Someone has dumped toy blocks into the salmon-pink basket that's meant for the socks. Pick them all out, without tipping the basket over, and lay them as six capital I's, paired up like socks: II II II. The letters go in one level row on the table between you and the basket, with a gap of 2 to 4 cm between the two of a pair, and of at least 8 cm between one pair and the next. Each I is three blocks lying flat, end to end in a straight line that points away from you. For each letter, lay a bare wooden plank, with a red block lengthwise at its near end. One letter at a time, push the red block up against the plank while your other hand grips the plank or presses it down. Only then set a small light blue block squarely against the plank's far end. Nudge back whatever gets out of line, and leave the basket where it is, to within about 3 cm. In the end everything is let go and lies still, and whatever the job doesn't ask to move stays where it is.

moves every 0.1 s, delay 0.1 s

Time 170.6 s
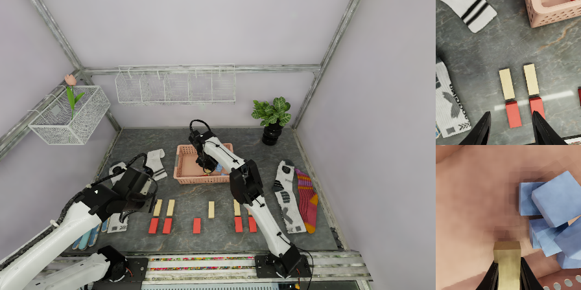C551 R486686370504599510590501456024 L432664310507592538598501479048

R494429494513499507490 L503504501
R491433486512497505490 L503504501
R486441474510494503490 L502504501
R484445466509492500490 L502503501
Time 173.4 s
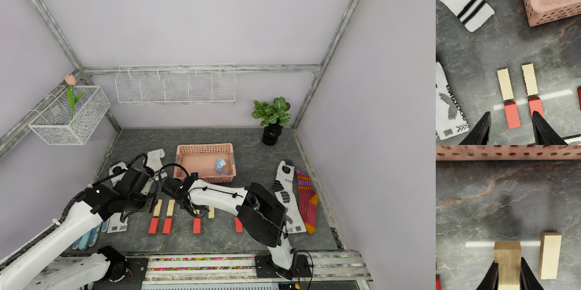C551 R473684322502597526600499498024 L432665310508592537598500478048

R502494502503500498490
R502494502503501498490
R502494502503501498490
R502494502503500498490
R502494502503500498490
R502494502503500498490
R502494502503500498490
R502494502503500498490
R502494502
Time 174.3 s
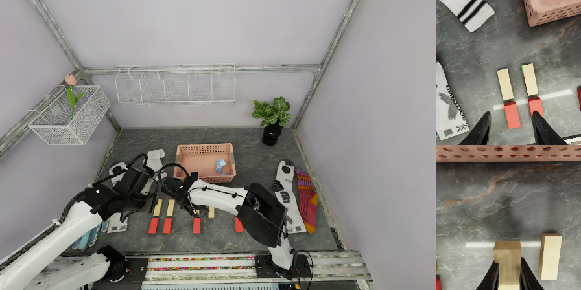C551 R473684323502596527600498498024 L432665310508592537598500478048

R501495502
R500495502
R499496501
R498496501
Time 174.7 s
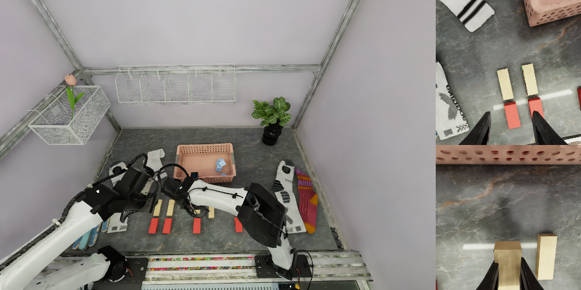C551 R474683323504596528600496499024 L432665310508592537598500478048

R498496501
R498496501
R498497500
R498497500
R498497501
R498497501
R498497500
R498497501
R498503501499501503490
R498509500499500505490
R499513500498500506490
R500514500498500506490
R496506501498500506490
